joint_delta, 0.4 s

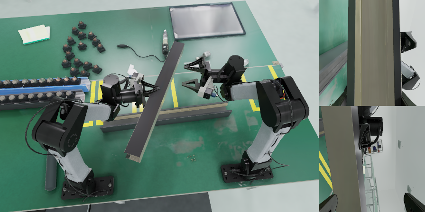R joints 8 105 48 63 -77 -76, 357 -107 219, 10 99 3, 14 -4 99, 91. L joints -24 105 44 51 61 -86, 319 17 172, 9 -99 -8, 7 -8 99, 57. Camera -125 35 837, 50 -3 -87, -9 -100 -2

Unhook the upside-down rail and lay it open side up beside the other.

R467427555329568603501 L512453607160532763459
